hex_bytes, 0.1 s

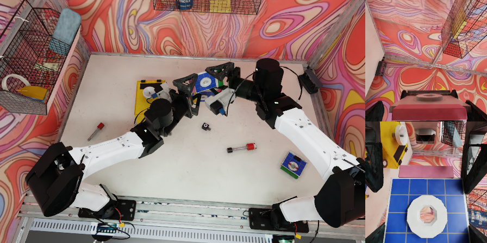R 89 556 460, -82 24 52, -21 -97 11, 78. L 42 570 440, 58 -2 81, -19 -98 11, 91. Camera 853, 0 88 48, 100 0 0

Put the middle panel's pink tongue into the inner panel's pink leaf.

7F48157F97E97E27EE9BA8017FD7D8800800800000
